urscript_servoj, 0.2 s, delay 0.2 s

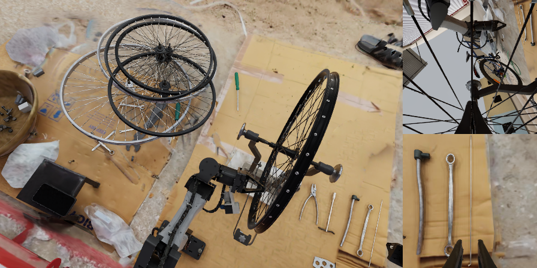R joints -47 115 90 -47 -20 -44, 349 -504 104, 46 1 -89, 0 -100 -1, 20. L joints -1 69 39 43 83 105, 257 39 331, 11 -99 3, 47 3 -88, 3. Camera 52 143 1040, 36 19 -91, 47 -88 0
servoj([-0.8285, 2.0063, 1.5792, -0.8188, -0.3504, -0.7716]) # right
rq_move(201) # right
servoj([-0.0155, 1.1985, 0.6810, 0.7457, 1.4457, 1.8387]) # left
rq_move(248) # left

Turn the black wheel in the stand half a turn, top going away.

rq_move(199) # right
servoj([-0.0176, 1.1052, 0.8460, 0.4220, 1.4114, 1.5158]) # left
rq_move(255) # left
